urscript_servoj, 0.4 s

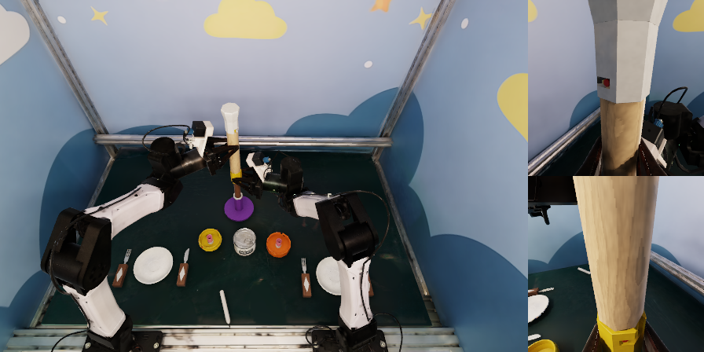R joints 21 120 71 44 -53 -4, 446 12 193, 27 96 -5, 96 -27 -2, 33. L joints -19 104 72 41 43 -6, 444 21 334, 45 -89 10, -89 -45 0, 31. Camera -125 -53 885, 64 -2 -77, -1 -100 2
servoj([0.3678, 2.0935, 1.2322, 0.7701, -0.9325, -0.0649]) # right
rq_move(170) # right
servoj([-0.3256, 1.8073, 1.2539, 0.7093, 0.7572, -0.1085]) # left
rq_move(174) # left

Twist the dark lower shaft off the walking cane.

servoj([0.3685, 2.0983, 1.2273, 0.7723, -0.9309, -0.0537]) # right
rq_move(197) # right
servoj([-0.4264, 1.7174, 1.1701, 0.6483, 0.3091, -0.0535]) # left
rq_move(255) # left
